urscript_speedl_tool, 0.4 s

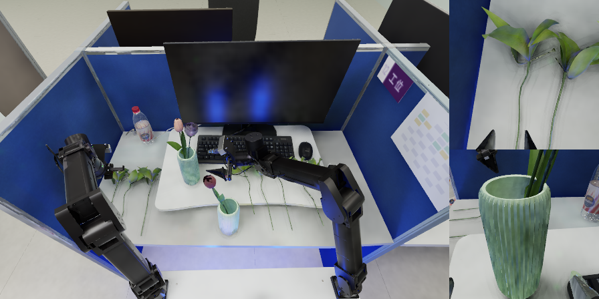R -64 663 502, -97 22 8, 8 2 100, 87. L -471 695 459, -23 92 31, 97 19 18, 23. Camera 854, -1 77 64, 100 2 0

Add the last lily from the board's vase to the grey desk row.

speedl(in_tool([0.003, 0.000, 0.000, 0.00, 0.02, 0.00]), a=5) # right
rq_move(1) # right
speedl(in_tool([-0.001, -0.003, -0.008, -0.01, 0.03, 0.00]), a=5) # left
rq_move(187) # left
